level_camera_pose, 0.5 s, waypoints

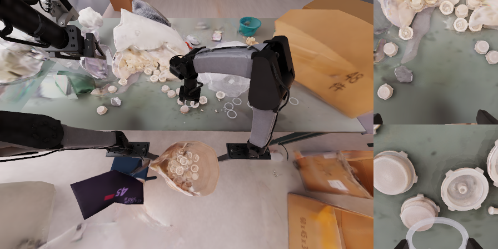R 12 493 348, -2 100 2, 99 2 -13, 55. L -350 244 372, 1 87 49, 100 0 -1, 92. Camera 565, -1 92 39, 100 1 0
R503623337498600502599502487055 L412561343501587549600500499092

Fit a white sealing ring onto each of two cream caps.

R496628336501600499600499498049
